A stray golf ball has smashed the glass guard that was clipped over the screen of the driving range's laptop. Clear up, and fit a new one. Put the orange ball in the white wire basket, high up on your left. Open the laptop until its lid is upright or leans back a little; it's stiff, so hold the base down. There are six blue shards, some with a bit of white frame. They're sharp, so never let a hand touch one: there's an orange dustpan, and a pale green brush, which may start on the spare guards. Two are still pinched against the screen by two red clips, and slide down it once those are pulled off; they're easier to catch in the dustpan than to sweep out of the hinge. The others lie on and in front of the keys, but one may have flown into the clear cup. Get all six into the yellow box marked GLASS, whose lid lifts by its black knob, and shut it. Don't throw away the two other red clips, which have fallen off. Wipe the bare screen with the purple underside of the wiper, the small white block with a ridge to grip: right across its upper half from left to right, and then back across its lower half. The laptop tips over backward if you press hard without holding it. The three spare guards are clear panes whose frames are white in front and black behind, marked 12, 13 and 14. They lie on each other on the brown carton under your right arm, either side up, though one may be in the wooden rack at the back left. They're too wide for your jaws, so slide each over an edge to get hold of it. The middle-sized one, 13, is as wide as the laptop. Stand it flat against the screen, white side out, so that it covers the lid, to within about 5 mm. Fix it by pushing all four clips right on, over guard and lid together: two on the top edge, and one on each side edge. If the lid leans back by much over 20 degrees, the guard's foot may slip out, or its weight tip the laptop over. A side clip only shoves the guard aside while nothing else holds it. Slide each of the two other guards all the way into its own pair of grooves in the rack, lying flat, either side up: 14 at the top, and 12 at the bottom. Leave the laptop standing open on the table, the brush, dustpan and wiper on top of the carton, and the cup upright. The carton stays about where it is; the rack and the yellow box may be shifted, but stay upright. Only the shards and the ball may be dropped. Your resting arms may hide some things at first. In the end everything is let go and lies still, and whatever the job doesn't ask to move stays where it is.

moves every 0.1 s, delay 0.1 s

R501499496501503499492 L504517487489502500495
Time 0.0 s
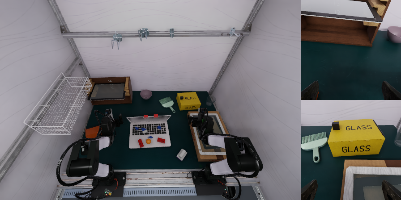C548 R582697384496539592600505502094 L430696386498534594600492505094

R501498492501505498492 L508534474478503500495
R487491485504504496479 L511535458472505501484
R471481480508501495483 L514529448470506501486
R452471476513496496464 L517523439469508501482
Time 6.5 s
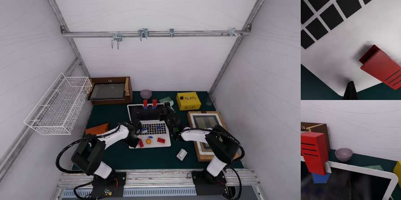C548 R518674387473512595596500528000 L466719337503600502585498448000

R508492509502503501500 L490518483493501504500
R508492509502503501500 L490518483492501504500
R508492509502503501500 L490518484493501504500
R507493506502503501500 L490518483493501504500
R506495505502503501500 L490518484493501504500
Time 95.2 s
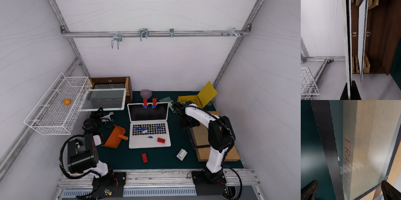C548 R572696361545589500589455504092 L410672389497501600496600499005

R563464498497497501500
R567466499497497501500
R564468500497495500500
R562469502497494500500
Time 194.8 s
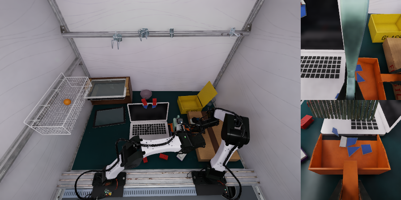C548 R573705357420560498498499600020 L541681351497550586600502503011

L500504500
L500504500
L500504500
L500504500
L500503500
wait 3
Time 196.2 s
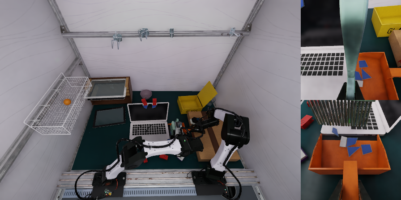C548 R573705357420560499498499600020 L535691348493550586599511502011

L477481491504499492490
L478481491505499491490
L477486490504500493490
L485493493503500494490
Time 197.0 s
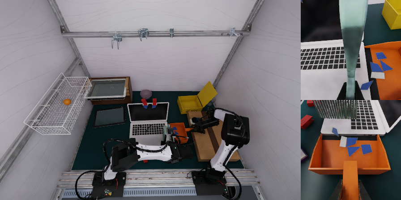C548 R573705357420560499498499600020 L524695344493547588599512502011

L499498501501499495490
L500496501501499495490
L499497501501499496490
L498498501500499497490
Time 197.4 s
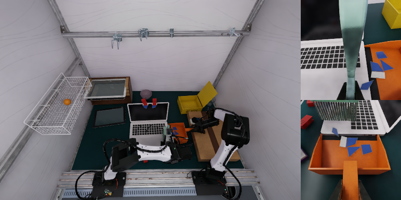C548 R573705357420560499498499600020 L524696344493547588599510502011

L496501501500499499490
L495502502
L496502502499499499490
L497501501
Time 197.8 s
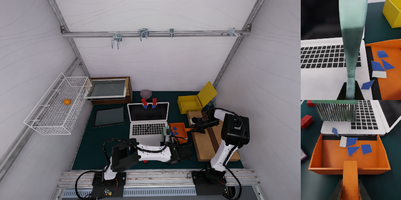C548 R573705357420560499498499600020 L523698343493547588599512502011

L499498501
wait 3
L499498500
hold
L500498500
L500498500
L500498500
L500498500
L500498500
L500498501
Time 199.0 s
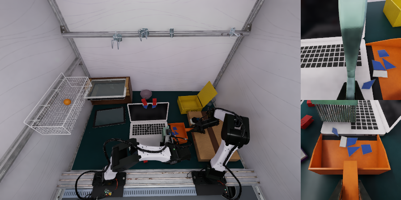C548 R573705357420560499498499600020 L523698343493548588599511502011

L500497501
L500497501
L500497500
hold
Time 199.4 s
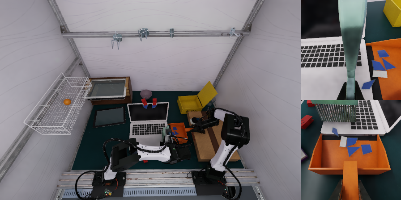C548 R573705357420560499498499600020 L523697343493548587599510502011

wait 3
L503504501
L505508501501500499490
L507509501
L509511502
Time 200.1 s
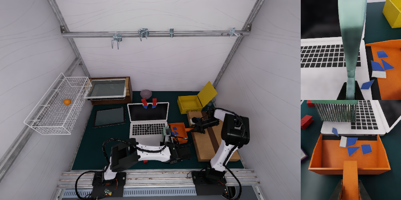C548 R573705357420560499498499600020 L524697344494548588600508502011

L511512502500500502490
L515513503500500504490
L519511504500500504490
L521510504500500504490
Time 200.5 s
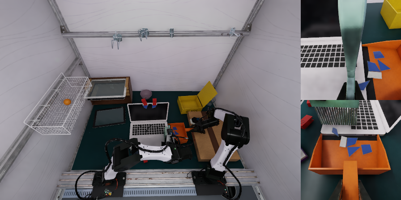C548 R573705357420560499498499600020 L528698344495548588600507502011

L520510504499500505490
L520511504499500505490
L519512503499500505490
L519512503499500506490
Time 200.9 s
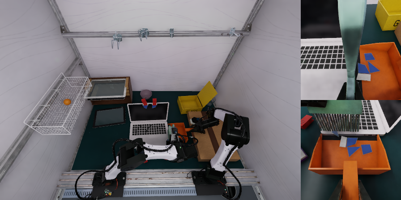C548 R573705357420560499498499600020 L535698346495548588600506502011

L519513503499500506490
L519514503499500506490
L518515502499501506490
L519517502499501505490
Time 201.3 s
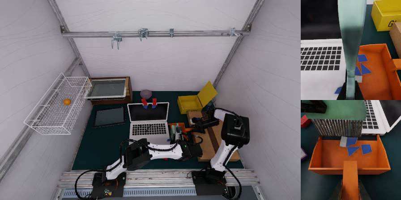C548 R573706357421561499497499600020 L541697347494548588600508503011

L519518502499501506490
R498498499 L519519502499501506490
R498498499 L514507501499500505490
R498498499 L509495499499501503490
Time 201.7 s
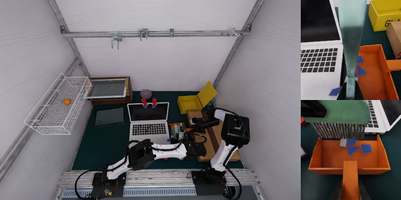C548 R573706357421561499497499600020 L546698348493547588599510502011

L500483498498501504490
L496477498498501504490
L489470497499501503490
R501501502 L483464496
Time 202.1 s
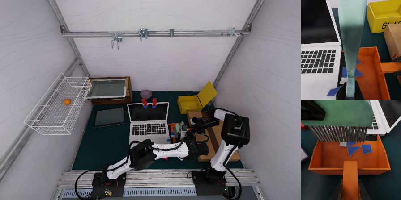C548 R573705357420560498498500600020 L546693348493548587599511502011

R501502502 L484464496500500500490
R501502502 L487470496501500499490
R501502501 L492486497
L495497498
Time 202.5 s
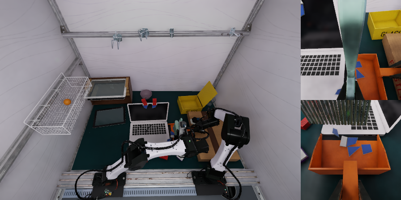C548 R573705357420560499498499600020 L543682347495548588600507502011

L496502498500500504490
L497502498500500504490
L498502498500501503490
L499501499
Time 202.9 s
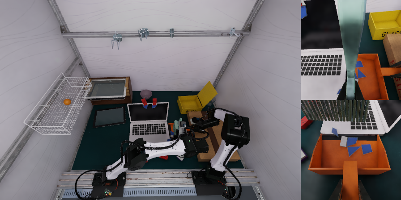C548 R573705358420560499498499600020 L542682347494548587600509502011

hold
hold
L501498500
hold
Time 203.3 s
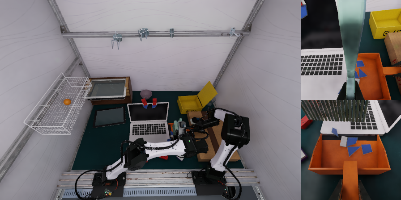C548 R573705358420560499498499600020 L542683347493548587599510502011

hold
hold
L501498500
L500498500
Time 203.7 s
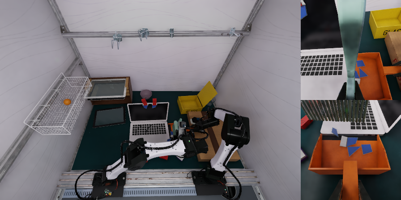C548 R573705358420560499498499600020 L542683347493548587599511502011

L500498500
L500498500
hold
hold
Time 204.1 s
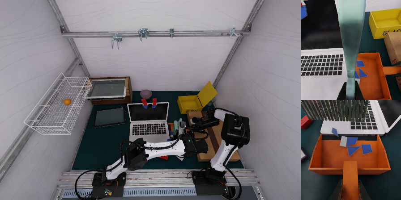C548 R573705358420560499498499600020 L541683347494548587599510502011

hold
L494503498501499502490
L489507496501498505490
L478515494501498510490
L471520492500498512490
L475517493500499511490
L481516494500499508490
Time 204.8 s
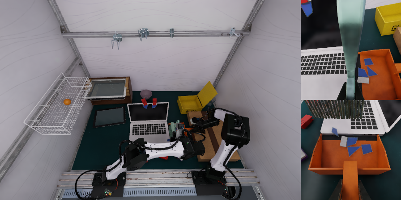C548 R573705358420560499498499600020 L534688346487547587598521503011

L486514495501500505490
L487513495501500504490
L492514496
L498512499501499500490
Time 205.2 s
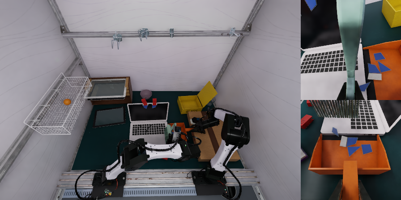C548 R573705357420560499498499600020 L530693344484546587596527503011

L500511500
L500510500501499500490
L498513500500500502490
L496515499500500504490
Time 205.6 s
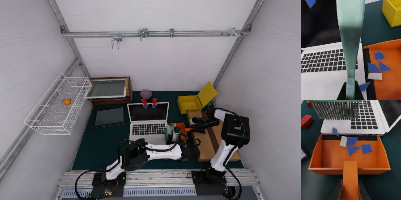C548 R573705357420560499498499600020 L530694345485546587597526503011

L495516500499500505490
L495515500499500505490
L496514500499500504490
L497512500499500504490
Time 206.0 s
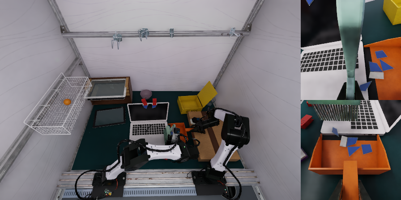C548 R573705357420560499498499600020 L529696344484546587596527503011

L498510500499500504490
L498509500499500504490
L498509499499500504490
L498509499499500503490
L498509499499500503490
L498509500499500503490
L498509500499500503490
L498508499499500503490
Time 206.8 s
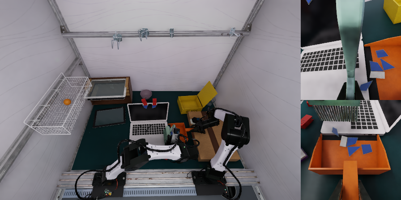C548 R573705357420560499498499600020 L529696344484546587596528503011

L499506499
L499503499
hold
hold
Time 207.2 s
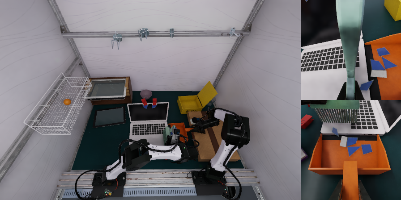C548 R573705357420560499498499600020 L529698344483546587595530503011

hold
L503500500
L506500501
L511500502500500501490
L516499503
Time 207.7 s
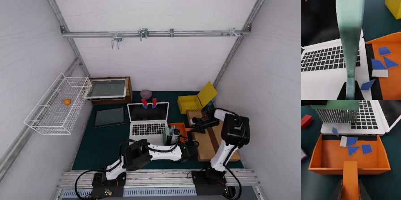C548 R573705357420560499498499600020 L529699344482546587595532502011

L519497503
L520496504
L521496504
L521496504
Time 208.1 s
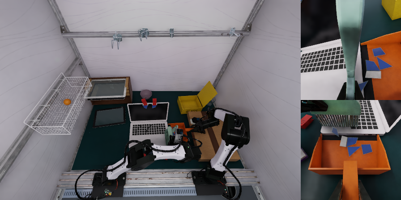C548 R573705357420560499498499600020 L535699346482546587595532503011

L521497503
L521498503499499498490
L520499503499499497490
L519499502498500496490
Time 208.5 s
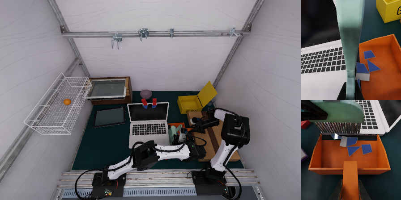C548 R573705357420560499498499600020 L542699347482546587595532503011

L511499501498500496490
L511498501498500496490
L512498501499500495490
L514498501499500495490
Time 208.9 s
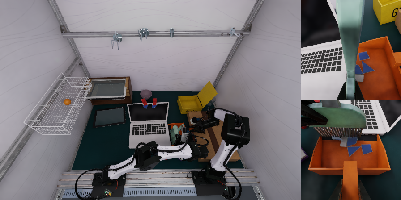C548 R573706357420561499498499600020 L545699347483546587595530503011

L513500501499500495490
L513501501499500495490
L513502501500500495490
L510502501500500496490
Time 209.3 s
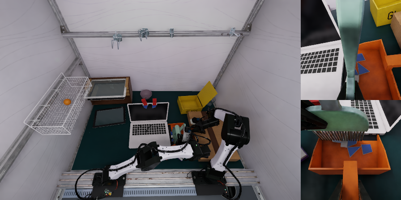C548 R573706357421561498498499600020 L547699348485546587596527503011

L508501500499500496490
R499498501 L506501500499500497490
R499498501 L506501500499500497490
R499498501 L506501500499500497490
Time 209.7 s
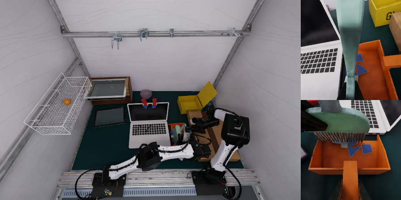C548 R573706357421561498497499600020 L548700348485546587596527503011

R499498501 L505501500499500497490
R499498501 L504501500499500497490
R499498501 L503501500
R499498501 L503501500
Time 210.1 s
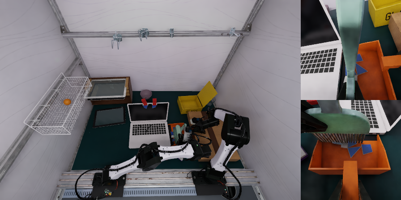C548 R573706357421561498497499600020 L549699348485546587596526503011

R499498501 L503501499
R499498501 L503501499
R499498501 L503501499
R499498501 L502501500
R499498501
R499499501
hold
R499499501
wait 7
L497490500
L493479500500499501490
L487470500500499502490
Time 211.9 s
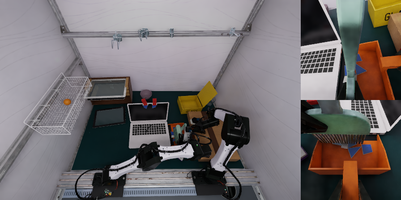C548 R573706357421561498497499600020 L549699348485547587597525503011

L481463499
L473455499502500502490
R501502501 L467445497502500499490
R502502502 L460443496503500499490
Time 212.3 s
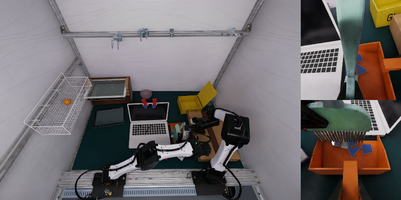C548 R573705357420559498498500600020 L545695348485550585597524503011

R502502502 L456446496504500499490
R502502502 L451455497505500502490
R502502502 L450463498506501504490
R502502502 L454468499506501505490
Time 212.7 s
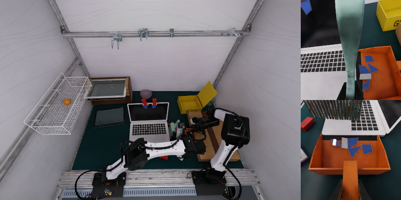C548 R573705357420559498498500600020 L533685345487552584598521502011

R501501500500499499490 L454466500506501504490
R499500498498500500490 L453463501506500503490
R498500494496500501490 L451462501506500503490
R501495492495502502490 L456463501506499503490
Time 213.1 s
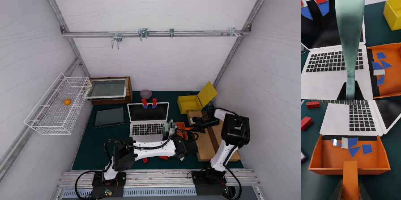C548 R573704358419559500498498600020 L522680343488552584598521501011

R504489493495505504490 L461467501506500504490
R506483494495509508490 L471475502506500505490
R506476495496512512490 L477482503506500507490
R507473496498513514490 L483484504506499506490
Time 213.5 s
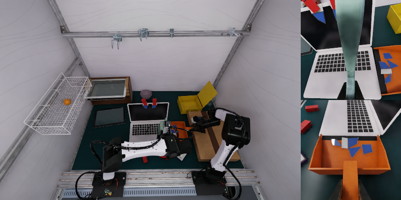C548 R574702359416554505505499600020 L516675342489552585598519501011

R506472496498513514490 L484484504506499506490
R506475498500514515490 L484485504506499506490
R507478501502514515490 L484485504506499506490
R507480502503515515490 L484485505506499506490
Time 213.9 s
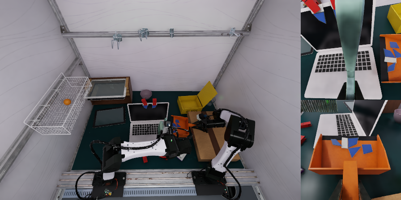C548 R577695361411541519520499598020 L515675342488552585598521501011

R507482504505515514490 L487485504506499504490
R504487501504511509490 L491488504505500503490
R503487501504510508490 L496493502503500502490
R503488500504510508490 L499498501
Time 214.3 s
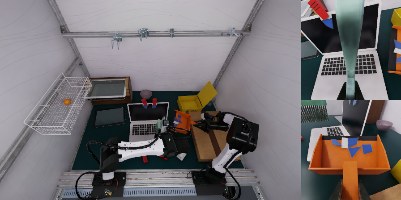C548 R578691362410530532533498594020 L512671343486548587597524502011

R503491499503509507490
R503492499503508506490 L502501500
R503492500503508506490 L502502500
R502492499503507505490 L502502500
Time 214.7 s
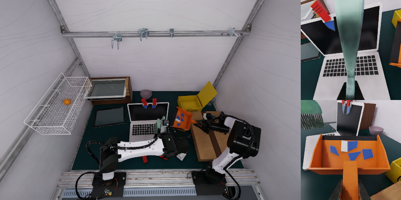C548 R578689362411522540541499591020 L511671343486547587597524503011

R503492500503507504490 L502502500
R504492503504506503490 L502502500
R505494504504506503490 L502502500
R505496504504505501490 L502502500
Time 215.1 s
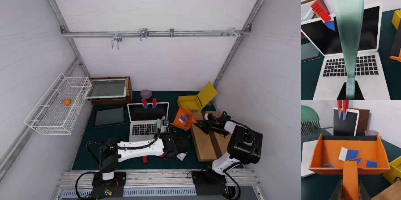C548 R578687362413516546546499589020 L511671343486547587597524503011

R504498503503504500490 L502502500
R504498502503502498490 L502502500
R503499501503502498490 L502502500
R503500500503501498490 L502502500
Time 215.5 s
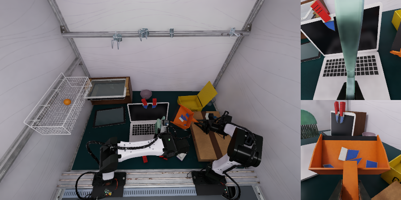C548 R578686362413515548548500587020 L511671343486547587597524503011

R502500500502501498490 L502502500
L502501500
L502501500
hold
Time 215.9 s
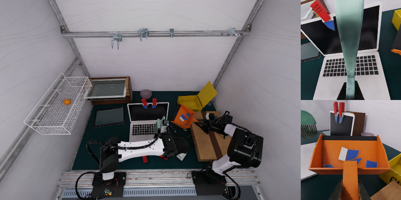C548 R579686363414514549549498587020 L512671344486547587597525503011

R500502499
R500503499
R500502500
R500502500
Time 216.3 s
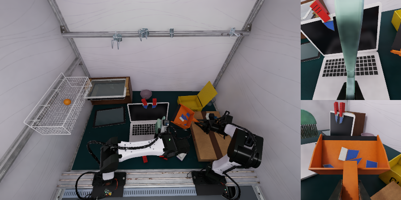C548 R579686362414514549549498587020 L512671344486547587597524503011

hold
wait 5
R500501500500502500490 L500499501
R499500501500504500490 L500499501501501501490
R498497501500505500490
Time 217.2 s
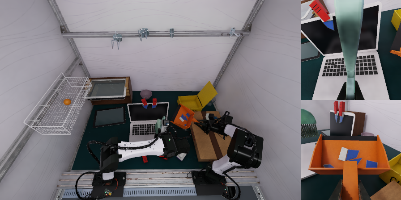C548 R578687361415515550550499586020 L512671344486547587597524502011

R499492504501506500490
R501489507502507500490
R500490507501507500490 L498500501
R501489509502509499490 L497500500
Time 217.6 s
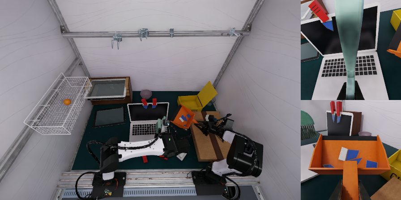C548 R577686360418515555556501583020 L513671344487547587597524502011

R502488511502510499490 L497500500
R503488510501514500490 L497499500
R503489510499517501490 L498498500
R503488509497520501490 L498497500
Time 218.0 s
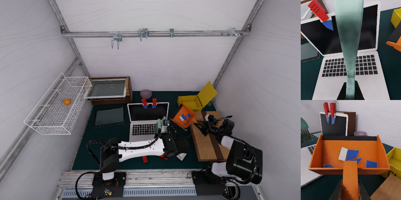C548 R577685360424516563564504577020 L512672344486547587597525502011

R503486510496523502490 L499497500
R507482513495524502490 L499497500
R511481515494525502490 L499497501
R517483518492526502490 L499497500
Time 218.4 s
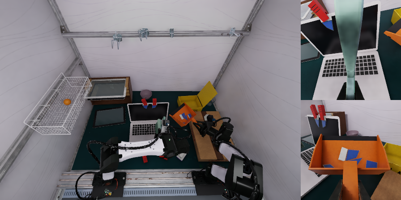C548 R575681360436518575577509564020 L512672344486547587597525502011

R521487518490527503490 L499498500
R526488520488527503490 L499498500
R530485523489527503490 L499498500
R531481524490525503490
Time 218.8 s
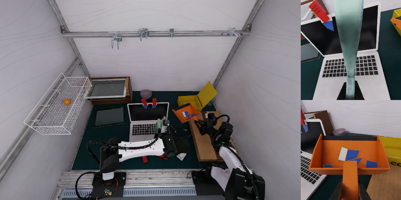C548 R578680363452528583588520544020 L512672344486547587597525502011

R529480523491522503490
R523478521491515506490
R518476520492509508490
R520478519491505512490
